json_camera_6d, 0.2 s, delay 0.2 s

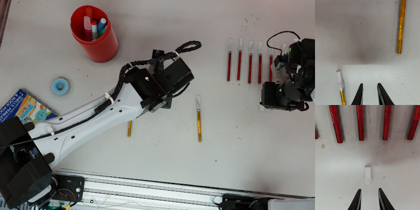R 328 -8 710, 1 20 98, 99 10 -3, 25. L -11 -34 706, 1 -7 100, 99 12 0, 20. Camera 746, 0 -18 -98
{"right": {"position": [0.328, -0.008, 0.710], "rotation": [0.105, -0.975, 0.197, 0.994, 0.101, -0.029], "gripper": 0.025}, "left": {"position": [-0.011, -0.034, 0.706], "rotation": [0.124, -0.989, -0.075, 0.992, 0.125, -0.004], "gripper": 0.020}}

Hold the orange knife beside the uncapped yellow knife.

{"right": {"position": [0.325, -0.006, 0.695], "rotation": [0.109, -0.973, 0.203, 0.994, 0.106, -0.021], "gripper": 0.026}, "left": {"position": [-0.068, 0.031, 0.701], "rotation": [0.072, -0.986, -0.147, 0.995, 0.080, -0.051], "gripper": 0.022}}
